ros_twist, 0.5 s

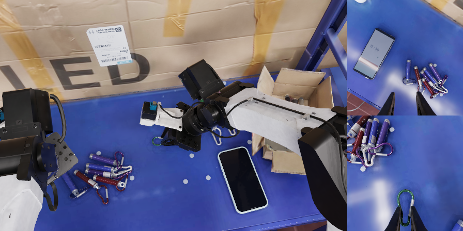R 375 19 38, 11 59 -80, 96 -26 -7, 16. L 312 259 155, 35 21 -91, 50 -87 -1, 32. Camera 56 65 748, 47 -9 -88, -20 -98 0

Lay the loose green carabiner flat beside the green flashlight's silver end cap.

right_twist: {linear: {x: 0.077, y: -0.076, z: -0.005}, angular: {x: -0.06, y: -0.03, z: -0.38}}
right_gripper: {position: 0.009}
left_twist: {linear: {x: 0.000, y: 0.000, z: 0.000}, angular: {x: 0.00, y: 0.00, z: 0.00}}
left_gripper: {position: 0.032}
